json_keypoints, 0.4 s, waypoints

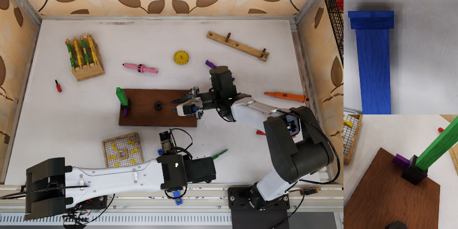R 296 -25 110, -3 94 -33, 84 21 51, 22. L 94 -28 94, 22 -3 -97, 29 -95 10, 21. Camera 7 -18 856, 33 0 -94, 0 -100 0
{"right": {"points": [299.7, -138.0, 150.2, 278.5, -29.1, 99.9, 313.4, -20.6, 120.9]}, "left": {"points": [67.2, -24.5, 211.1, 99.7, -48.1, 96.2, 87.7, -8.9, 92.1]}}

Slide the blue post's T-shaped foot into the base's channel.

{"right": {"points": [299.6, -137.8, 150.3, 278.2, -28.9, 100.0, 313.4, -20.3, 121.2]}, "left": {"points": [63.4, -17.3, 206.5, 92.5, -30.7, 89.1, 80.5, 8.5, 88.8]}}
